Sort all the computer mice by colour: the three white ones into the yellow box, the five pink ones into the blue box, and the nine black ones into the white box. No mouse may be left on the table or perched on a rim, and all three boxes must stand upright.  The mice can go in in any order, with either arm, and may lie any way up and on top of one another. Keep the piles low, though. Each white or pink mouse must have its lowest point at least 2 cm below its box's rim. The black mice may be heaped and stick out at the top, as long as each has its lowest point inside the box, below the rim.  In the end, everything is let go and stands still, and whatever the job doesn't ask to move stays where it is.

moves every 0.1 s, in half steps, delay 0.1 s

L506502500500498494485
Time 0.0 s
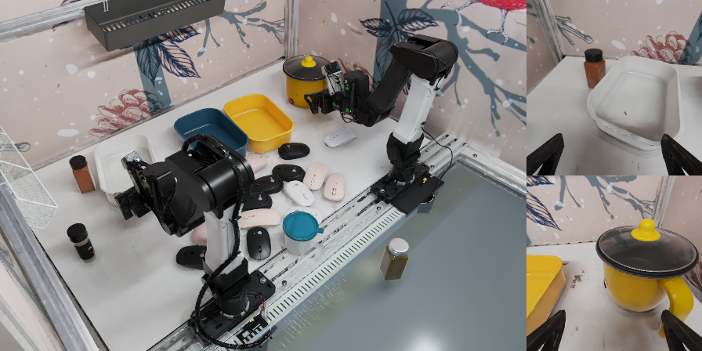C543 R542682548449525582585502553095 L417688445430531565568500573095

L512504499499498488485
L522508498499492468492
L530506496500486454500
L534508497499478438500
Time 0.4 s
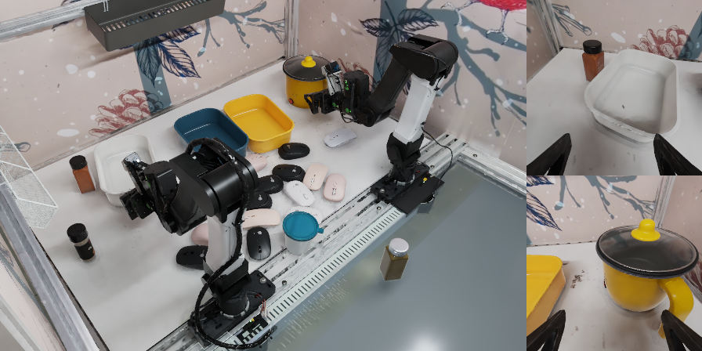C543 R542682548449525582585502553095 L419689445433537564567495574081

L537520491494470425500
L541538483487462411500
L548548476482454402500
L553550468478446400500
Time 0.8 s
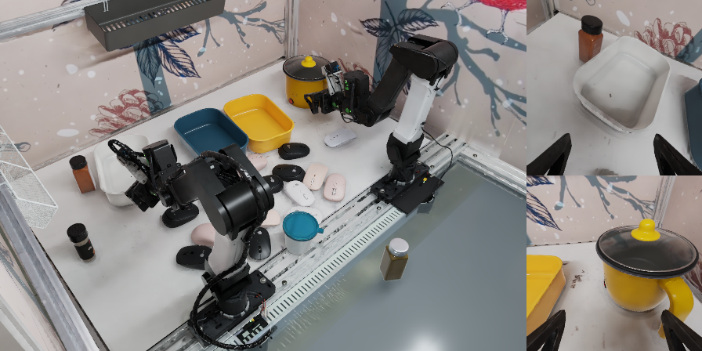C543 R542682548449525582585502553095 L424686448444561556550471582081

L557552462472438399500
L561556459466432401500
L568550457461428405500
L574544456459426410500
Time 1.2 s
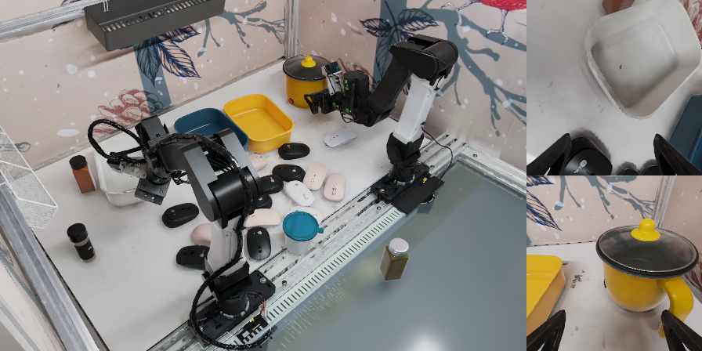C543 R542682548449525582585502553095 L429689449464587535509466594081

L578538454456424416500
L576532452456428428500
L576526452457434438500
L568518455464450453500
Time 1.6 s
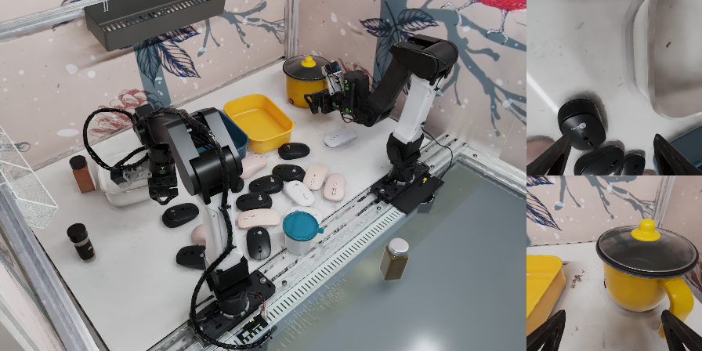C543 R542682548449525582585502553095 L434692449487598515473482595081

L557510460469462465500
L541504467478476476500
L528500474483484485500
L520498477487492489500
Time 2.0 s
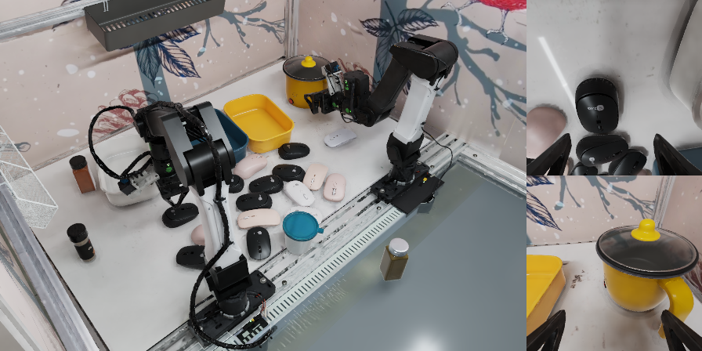C543 R542682548449525582585502553095 L440694446500600503455497589081

L518498481489494493500
L515498485491496493500
L513500485491498493500
L513500485491498493500
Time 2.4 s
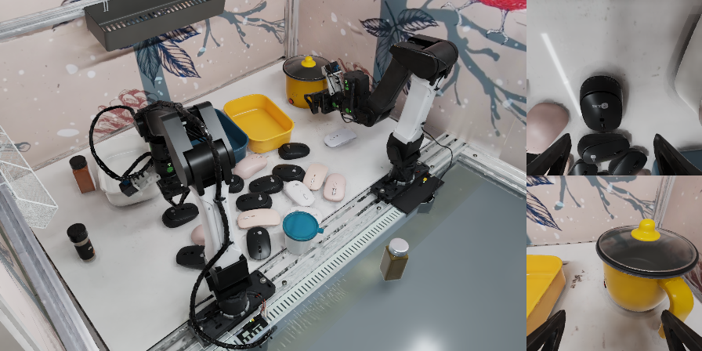C543 R542682548449525582585502553095 L440694446501600502453498588081

L513500485491498493500
L513500485491498493500
L513500485491500493500
L513500485491500493500
L511500487490500495500
L509498489492500495500
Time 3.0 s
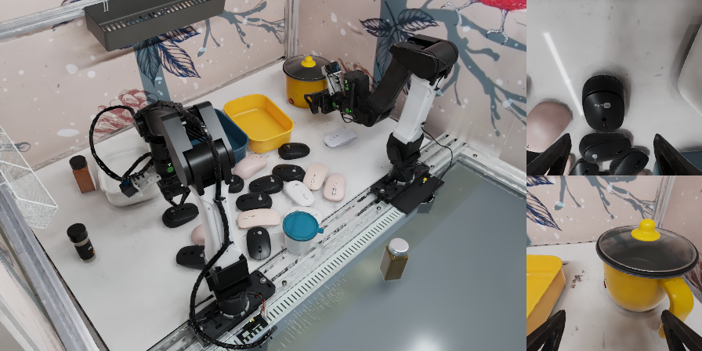C543 R542682548449525582585502553095 L441694445502600501453500588081

L509498491494500496500
L509498489494500496500
L509500489494500498500
L507500489494500498500
L507500489494500498500
L507500489494500498500
L507500489494500498500
L507500489494500498500
L507500491494500498500
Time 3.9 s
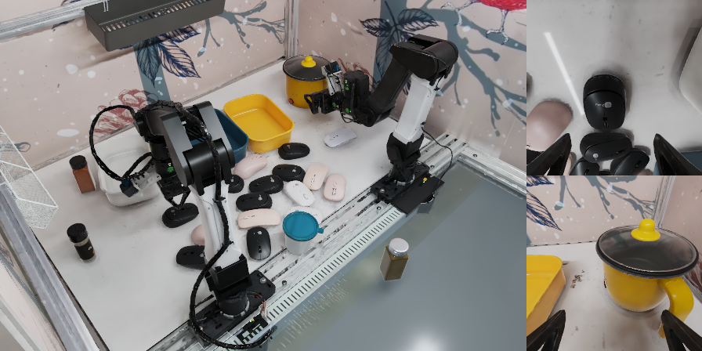C543 R542682548449525582585502553095 L441694445502600501453500588081

L507500492
L504500494
hold
hold
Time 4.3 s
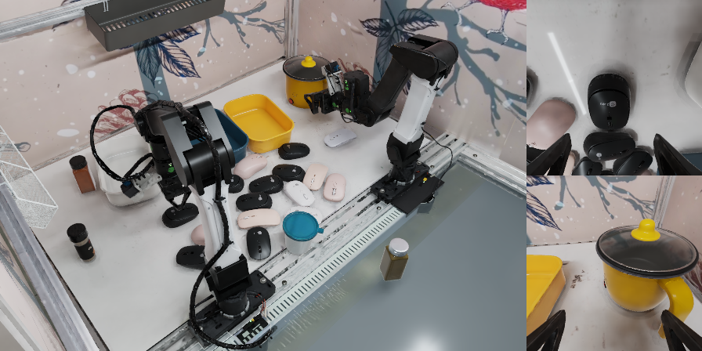C543 R542682548449525582585502553095 L442694444503600499453502588081

hold
R499502488499498492473 L502522500500496500500
R498504476499496484473 L504546504502494502500
R498504454499490466486 L506576504502494502500
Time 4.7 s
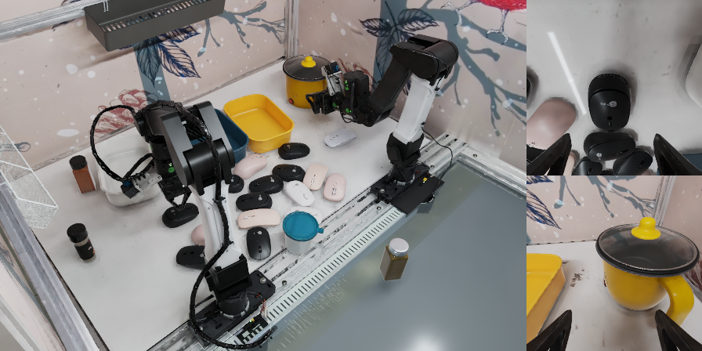C543 R542683547448527581585501553069 L442696444503600499452502588081

R497508436498484450500 L504594504
R502522424494478429500 L495584510504496502500
R508538422491474415500 L491566513508498505500
R510546421488464401500 L491544513508498505500
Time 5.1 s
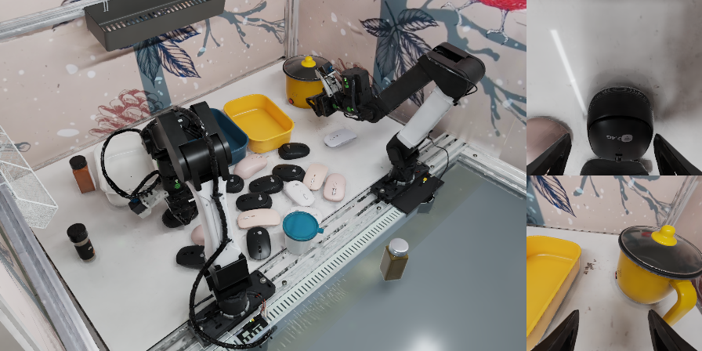C543 R539679538446535576577485562069 L444708443505600496451506587081

R517552417486456393500 L496532506504498502500
R521554413485444390500 L496522502502498502466
R525554410483436390500 L498518500500500500466
R527550408482426396500 L498514498500500500482
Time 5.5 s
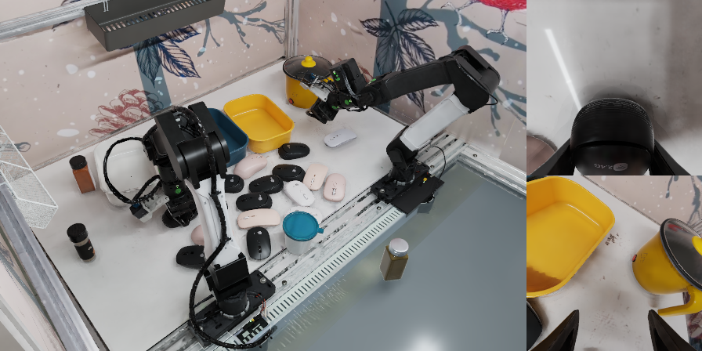C543 R536680528451561562548459578069 L443711444504600498450503587062

R526546404480418402500 L500512498500500500487
R526544400475408412500 L500512498500500500487
R524538398472402420500 L500512498500500500487
R520530395467398431500 L496478500502500502490
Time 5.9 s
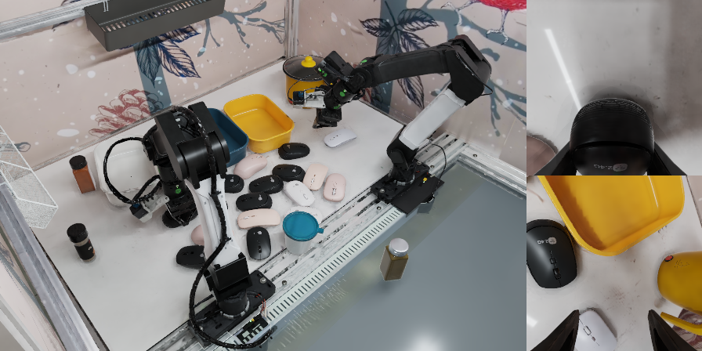C543 R535684517464584540495455589069 L443711444504600498450503587060

R519526391465394439500 L492444503
R519522383460390449500 L480404504498528504490
R520520377457388456500 L465368505494558504490
R520516377456396468500 L447362514493588509490
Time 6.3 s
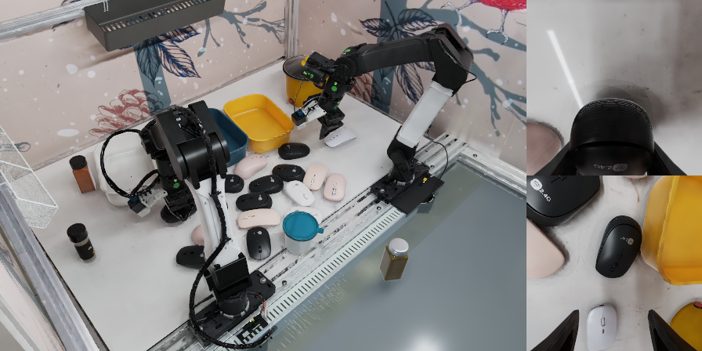C543 R535687503479597508436480574069 L441702447503600498458503591060

R519512381456406476500 L435376509489606511490
R520506401463428483500 L421408508485616515490
R518500419469446488500 L413438513479620514490
R519496443479468492500 L404466521475624516490
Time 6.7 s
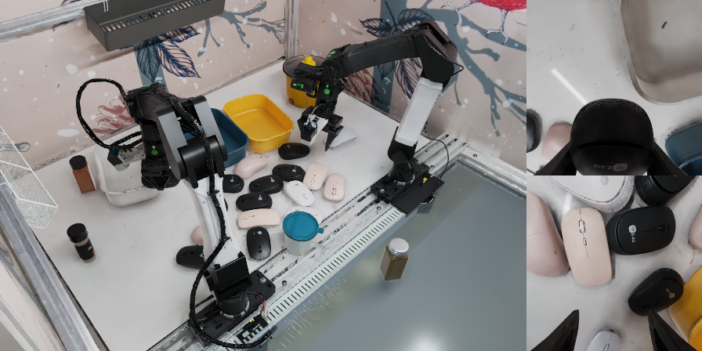C543 R535688491488598487411495545069 L430685453494600499507501600060

R517496461485482493500 L397478528476626518490
R516496473489490493500 L391490534476626518490
R516496479489494493500 L385500535474626518490
R516496481491494493500 L385516537474616518490
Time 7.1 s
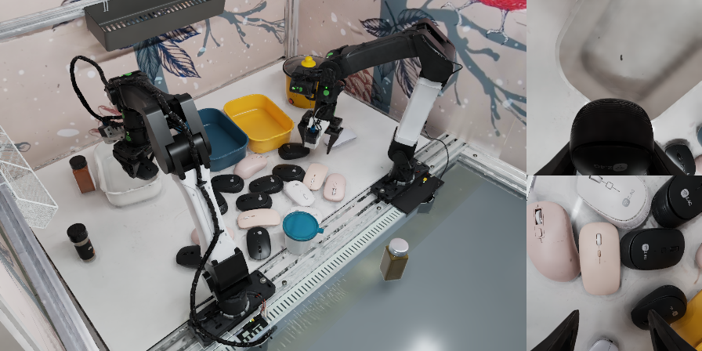C543 R535688489489598483408496540069 L415684460485599496561512579060

R516496481491496493500 L391528534475606516490
R515496483491496493500 L414526523479580512490
R515498483491496493500 L433518515485558511490
R515498483491496493500 L458502505491536507490
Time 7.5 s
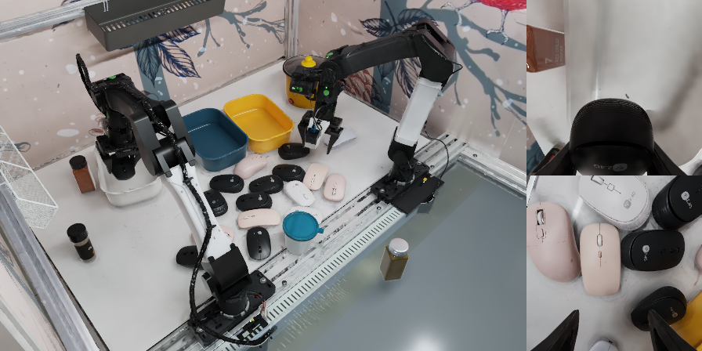C543 R535688488488598483408496539069 L403690465479598495585521548060

R515498483491498491500 L472492498498522506490
R515498483491498491500 L478486496500512506490
R515498483493498491500 L480488496502506506490
R515496483493498491500 L480488496502502506490
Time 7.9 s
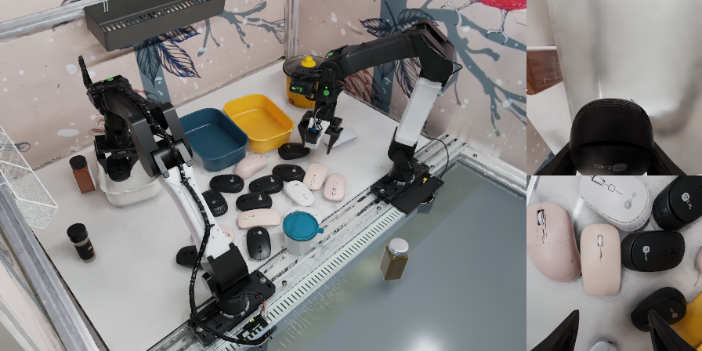C543 R535688488489598482408496539069 L401691466478597494590522536060

R515496483493498491500 L480488496502500506490
R515496483492498493500 L480488496502500506490
R515496483492498493500 L480488496502500506490
R515496483492498493500 L480488498504500506490
R515496483492498493500 L480488498504500506490
R515496483492498493500 L480488498504500506490
R513496485492498493500 L482488497
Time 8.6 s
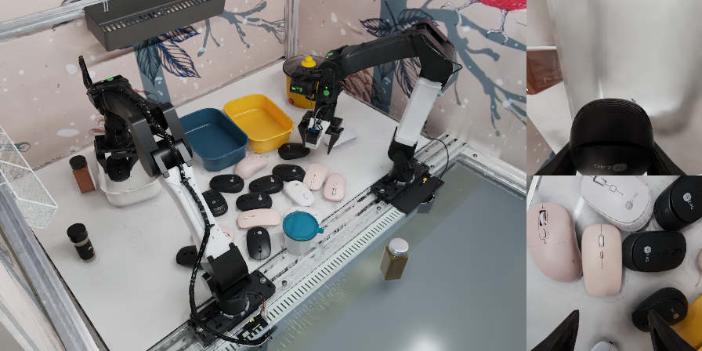C543 R536688488489598482408497539069 L401691465478597494590523536060

R509496489494498496500 L482488497
R504498494 L484488497
R502498496 L484488499
L486488499
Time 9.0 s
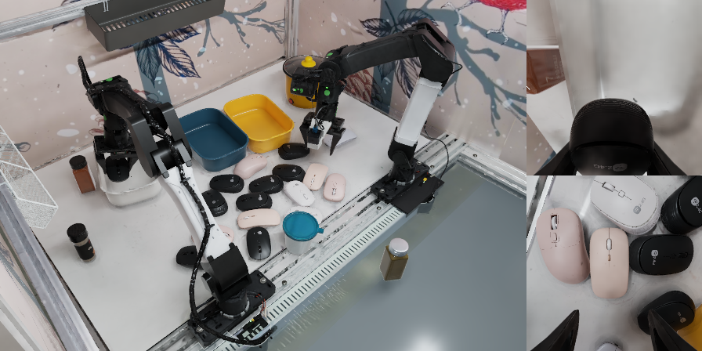C543 R537688487492598479408500539069 L401691465478597493590523536060

L486488499
L486488499
L486488499
L486488499
L488488501
L490490503
L494490504
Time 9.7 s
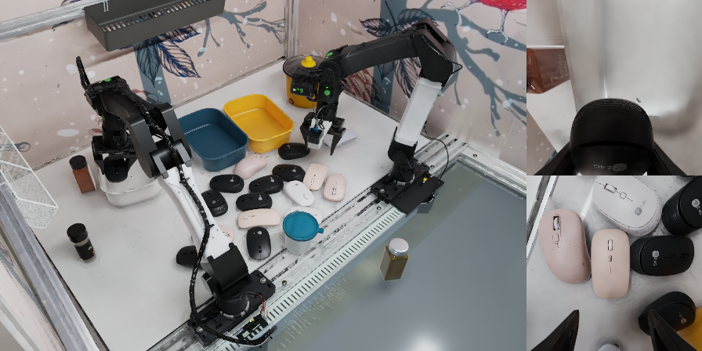C543 R537688487492597479408500538069 L399691464477597493590524536060

L496490506
L498490504
L498490504
L498490504
L498490504
L498490504
L498490504
L498490504
L498490504
R494526504502500502500 L494514500494500506490
R488550505502500506500 L490536495483498509490
R490582505 L490564495483498509490
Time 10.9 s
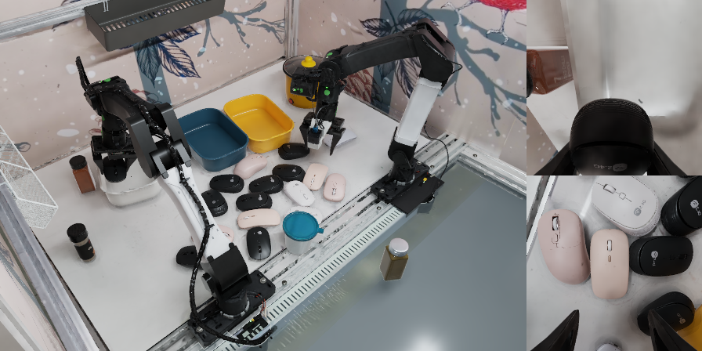C543 R536689487491597479408499538069 L398691464475596492589527536060

R496600504 L496590498484498505490
R492588505 L502598498488498501490
R487570509503500508500 L506590502492498499490
R489546507504500506500 L508570507
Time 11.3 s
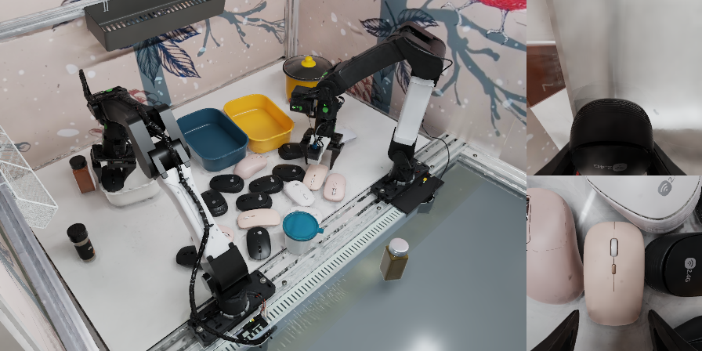C543 R537703486493597478407502537069 L395699462468594485587535535060

R500536502502500502500 L519568510499500492490
R506524500500500500472 L527562512499502486514
R508520501500500498472 L533558513499502484508
R506514500500502500485 L535556511499502482505
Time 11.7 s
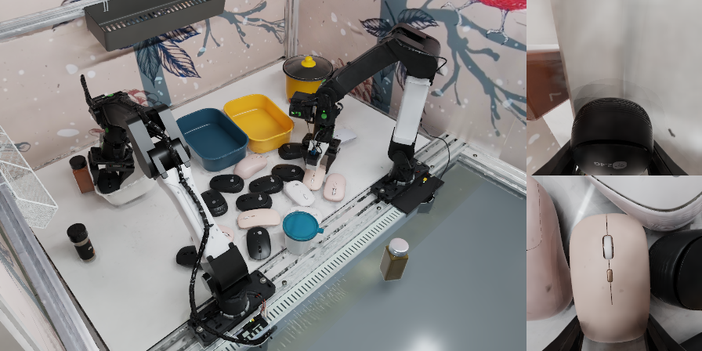C543 R537706486492597479407501537056 L393701462466593485586537536071

R506514500500502500486 L532554507497502484500
R506514500500502500486 L536530507499502484500
R506514500 L538508507501502486500
R504480502 L566466499503500482500
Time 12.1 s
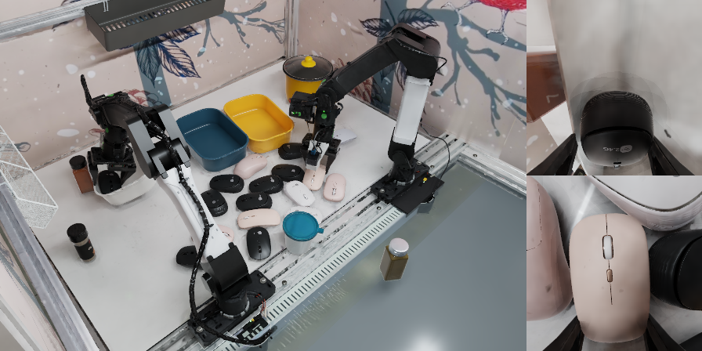C543 R537706486492597479407500537056 L393701462465593485586538536068

R502446502502502502490 L595426493508500481500
R485400511502506498490 L633402488516498481513
R469364518502510496490 L652394484521494484513
R425364538508522499490 L670422479527490482507
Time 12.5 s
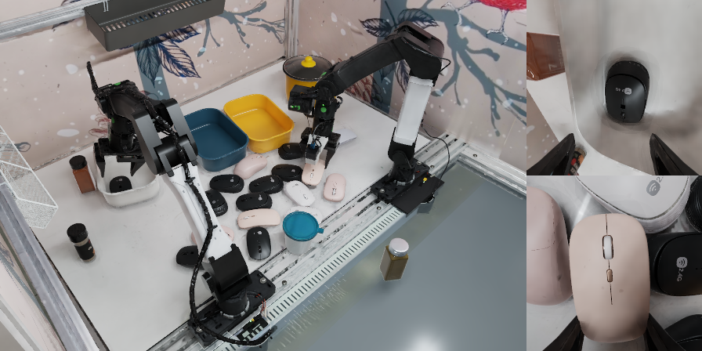C543 R532695488489597480407497538056 L407687461470595492588531537080

R400384548512534501490 L676454480530488480500
R377426560516544501490 L682496478528486476500
R362454569518552505490 L678514488532486476500
R351476579517556509490 L671540493532484478500
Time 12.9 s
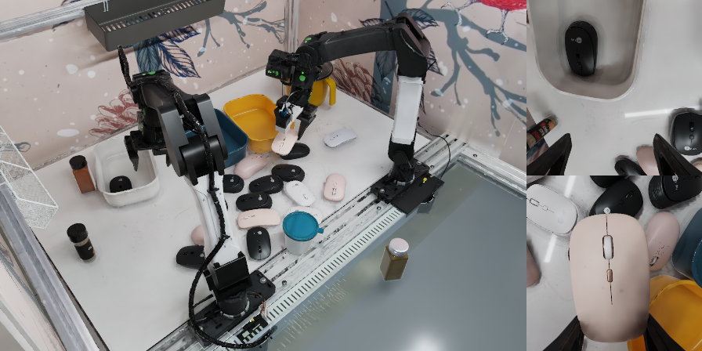C543 R510679496480597488415489551056 L435680455477597503589520542080

R343486584519560516490 L663556497534484481500
R337498585519558520490 L636566503529484482500
R329506587518556524490 L612568509525484484500
R341512582516550523490 L575558516519486487500
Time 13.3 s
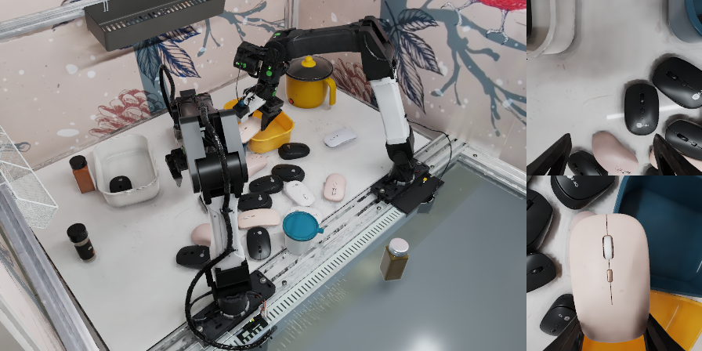C543 R485680507473596501430480569056 L458690451483598513588509546080

R355516577514542521490 L553550514513488489500
R397510558511532517490 L531530512509490493500
R426502542509524513490 L521518510506494494500
R464494525505516508490 L516512505504496494500
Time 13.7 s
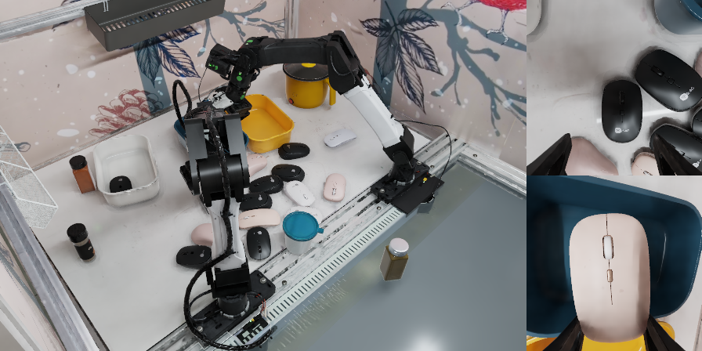C543 R466685515467594509443473578056 L463695452484597517586505550080

R478488518506512506490 L516512501500498494500
R489488513506508504490 L516512497498498494500
R491490511506508504490 L516512495498500494500
R489492511506508504490 L516512495498500494500
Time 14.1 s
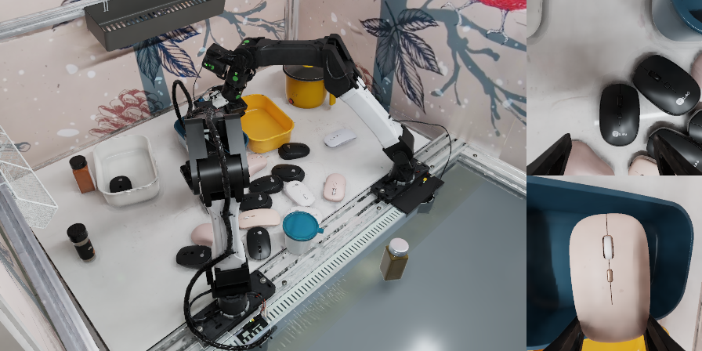C543 R465684516467594510445472579056 L463695453484597518586505551080

R489494511506506504490 L516512495
R489494511506506504490 L516512495
R489494511506506504490 L516512495498500494500
R489494511506506504490 L516512495498500494500
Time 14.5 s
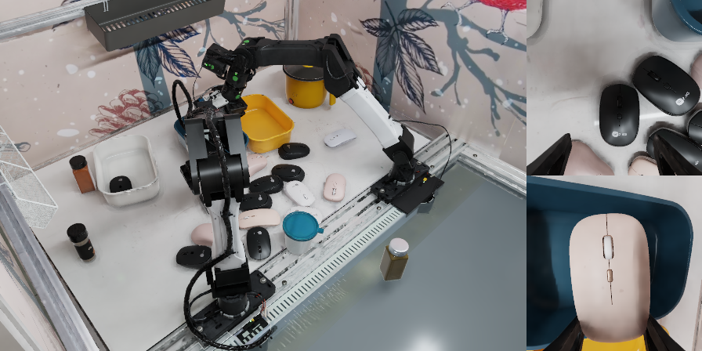C543 R465684516467594510445472579056 L463695453484597518586504551080

R489494511506506504490 L514510495
R489494511504506504490 L512508497
R489492509504506504490 L512508497
R489494507504504504490 L510506497
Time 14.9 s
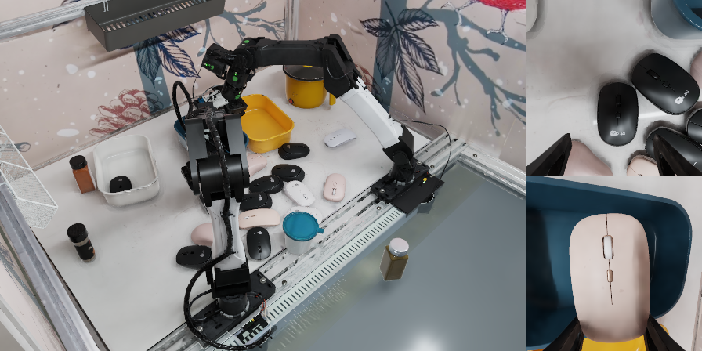C543 R464684517467594511446471579056 L464695453485597518586503551080

R491494507 L508506497
R494496506 L508506497
R494496506 L508506497
R494496506 L506506498
